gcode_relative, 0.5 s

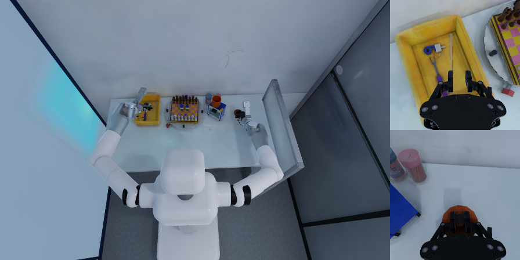R 660 -366 72, 85 15 -51, 17 -99 0, 16. L 650 283 152, 64 -21 -74, -31 -95 0, 21. Camera -175 -29 1339, 47 -1 -88, 0 -100 1

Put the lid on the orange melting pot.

T1 G91 G1 X-12.8 Y53.2 Z104.5 A0.0 B0.0 C0.0 S9.5
T2 G91 G1 X0.0 Y0.0 Z0.0 A0.0 B0.0 C0.0 S22.4
